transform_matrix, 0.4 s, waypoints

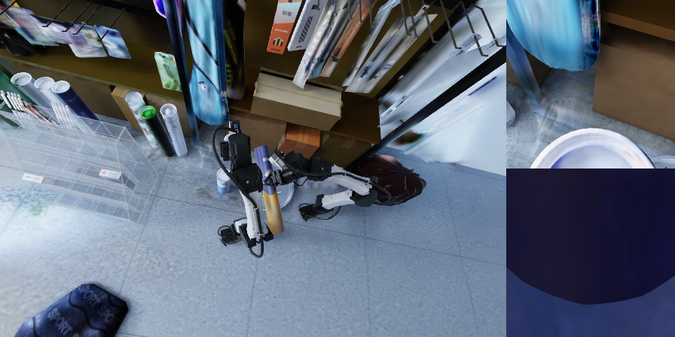R 150 74 286, 12 67 -74, 14 -75 -65, 65. L 293 217 468, 83 -11 -54, -11 -99 3, 65. Camera -112 366 1193, 35 -24 -91, -29 -95 14
right matrix: 0.982 0.142 0.123 0.150 0.025 -0.745 0.666 0.074 0.186 -0.651 -0.735 0.286; gripper: 0.065
left matrix: 0.542 -0.110 0.833 0.293 -0.031 -0.993 -0.111 0.217 0.840 0.035 -0.541 0.468; gripper: 0.065

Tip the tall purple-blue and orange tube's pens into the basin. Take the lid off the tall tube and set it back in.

right matrix: 0.837 0.329 0.438 0.230 -0.005 -0.795 0.606 0.090 0.548 -0.509 -0.664 0.296; gripper: 0.045
left matrix: 0.528 -0.126 0.840 0.287 -0.047 -0.992 -0.119 0.219 0.848 0.024 -0.529 0.481; gripper: 0.060
